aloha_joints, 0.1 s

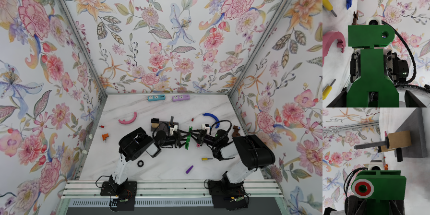R joints 7 96 14 71 -53 89, 295 -132 111, 49 87 -12, -17 -4 -98, 24. L joints -46 121 42 80 34 -101, 259 -102 120, 17 -99 1, 16 4 99, 68. Camera -128 70 892, 63 -1 -77, -1 -100 0
[-0.807, 2.104, 0.726, 1.390, 0.594, -1.759, 0.72, 0.125, 1.671, 0.247, 1.238, -0.923, 1.557, 0.25]

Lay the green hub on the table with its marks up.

[-0.759, 2.060, 0.626, 1.428, 0.634, -1.757, 0.72, 0.100, 1.618, 0.256, 1.138, -0.965, 1.497, 0.00]
